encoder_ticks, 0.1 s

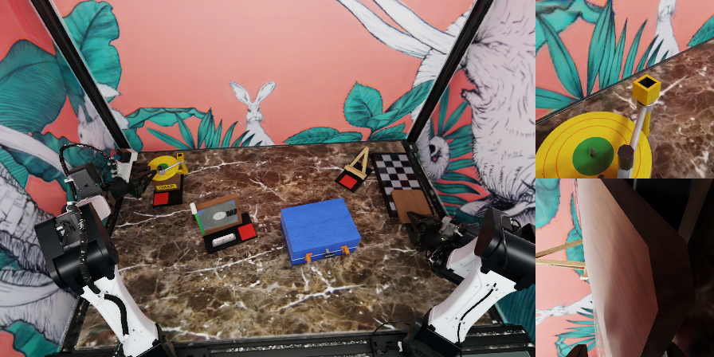R joints -37 111 26 56 -49 66, 354 -421 35, 91 23 -35, -34 -9 -94, 40. L joints 28 120 79 9 61 29, 517 402 151, 77 -59 -25, -61 -79 0, 28. Camera -86 54 827, 63 -3 -78, -6 -100 -1
1626,3314,2339,2680,1493,2804,40,2362,3413,2944,2154,2742,2376,28

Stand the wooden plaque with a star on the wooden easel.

1626,3314,2339,2680,1493,2804,0,2362,3413,2944,2154,2742,2376,28
